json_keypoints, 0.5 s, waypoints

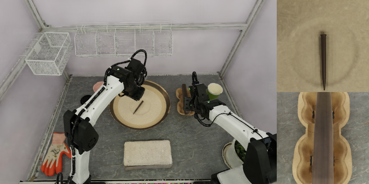R 388 -237 157, 65 -8 -76, -9 -100 2, 55. L 392 54 223, 31 -21 -93, -54 -84 1, 27. Camera -115 37 877, 63 1 -78, -1 -100 -2
{"right": {"points": [309.8, -227.6, 248.1, 391.1, -199.3, 156.3, 384.3, -274.1, 158.1]}, "left": {"points": [354.0, 79.5, 333.8, 379.1, 34.3, 222.9, 404.4, 74.1, 222.5]}}

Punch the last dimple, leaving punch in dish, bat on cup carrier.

{"right": {"points": [309.1, -227.8, 250.6, 390.8, -199.6, 159.4, 384.1, -274.0, 160.9]}, "left": {"points": [353.1, 80.0, 336.0, 378.6, 34.0, 225.5, 404.6, 74.7, 225.0]}}
